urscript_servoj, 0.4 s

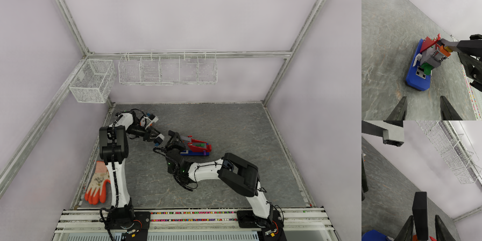R joints 65 122 70 49 66 -48, 351 86 176, 100 -1 -2, 1 -65 76, 30. L joints 4 130 100 -81 69 77, 392 172 115, -8 -93 -35, -81 -14 56, 42. Camera -118 54 881, 63 0 -78, -1 -100 -1
servoj([1.1350, 2.1302, 1.2280, 0.8625, 1.1508, -0.8314]) # right
rq_move(172) # right
servoj([0.0693, 2.2692, 1.7406, -1.4172, 1.1958, 1.3398]) # left
rq_move(137) # left

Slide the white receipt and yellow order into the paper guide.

servoj([1.2179, 2.0412, 1.1456, 0.7261, 1.2218, -0.6952]) # right
rq_move(169) # right
servoj([0.1000, 1.9889, 1.3334, -0.7024, 1.1062, 0.7611]) # left
rq_move(44) # left
